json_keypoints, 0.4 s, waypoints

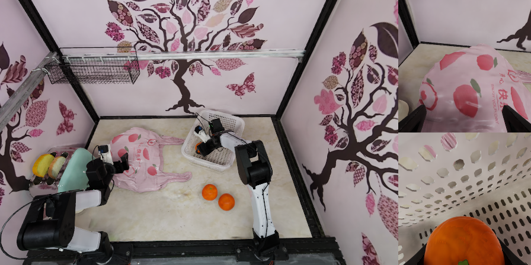R 483 -85 34, 28 50 -82, 72 -68 -16, 66. L 387 324 128, 95 0 -32, 2 -100 6, 94. Camera -120 -63 913, 63 -1 -77, -2 -100 -1
{"right": {"points": [448.9, -145.4, 132.4, 452.1, -56.5, 41.1, 513.6, -114.4, 27.1]}, "left": {"points": [273.2, 323.4, 165.9, 388.2, 266.6, 131.4, 385.6, 380.4, 124.0]}}

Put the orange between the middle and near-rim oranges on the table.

{"right": {"points": [451.6, -144.6, 132.8, 471.7, -71.2, 37.2, 503.4, -102.6, 30.5]}, "left": {"points": [273.2, 323.4, 166.0, 388.3, 266.6, 131.6, 385.7, 380.4, 124.2]}}
